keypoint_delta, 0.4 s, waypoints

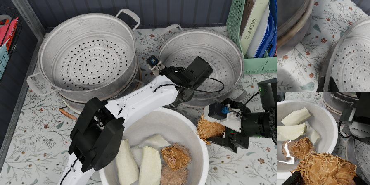R 131 621 235, -74 62 26, 24 -11 96, 71. L 19 725 439, -24 74 63, 79 -23 57, 9. Camera 793, -9 87 49, 99 10 0

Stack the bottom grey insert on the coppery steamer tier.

R380507423511497514484513440 L500500500493502495507498505
